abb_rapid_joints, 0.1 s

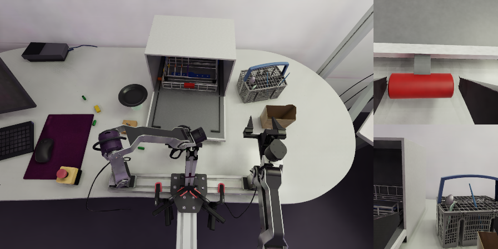R joints -3 0 2 -2 -2 -2, 235 -303 209, 100 -4 -3, -4 -100 3, 89. L joints -65 101 53 -32 -18 -62, 188 23 39, 37 -3 -93, -7 -100 0, 73. Camera -188 14 920, 48 0 -88, 2 -100 1
T_ROB_R: MoveAbsJ [-3.4,0.4,1.6,-2.4,-2.4,-1.7], vmax, fine, tool0;
T_ROB_R: g_MoveTo 89.4;
T_ROB_L: MoveAbsJ [-65.3,100.9,52.7,-31.7,-18.1,-61.5], vmax, fine, tool0;
T_ROB_L: g_MoveTo 72.7;

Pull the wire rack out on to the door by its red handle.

T_ROB_R: MoveAbsJ [15.1,16.6,3.2,8.6,16.2,0.0], vmax, fine, tool0;
T_ROB_L: MoveAbsJ [-66.3,98.0,53.5,-35.9,-18.3,-62.6], vmax, fine, tool0;
T_ROB_L: g_MoveTo 74.3;
